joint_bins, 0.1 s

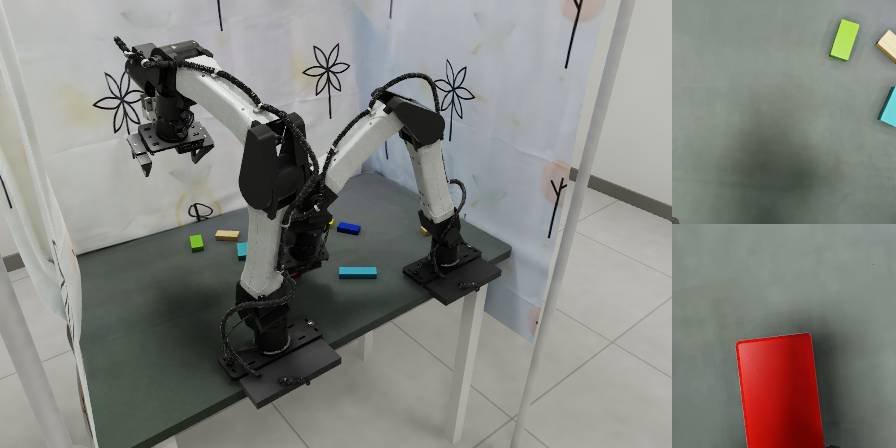R joints 77 108 68 -48 26 88, 146 82 40, 45 -6 -89, -19 -98 -4, 28. L joints 12 77 97 -84 6 12, 272 273 303, 44 -1 -90, -1 -100 1, 94. Camera -703 601 762, 69 -51 -52, -60 -80 0

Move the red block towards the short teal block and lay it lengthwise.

128 128 128 128 128 128 34 128 128 128 128 128 128 255
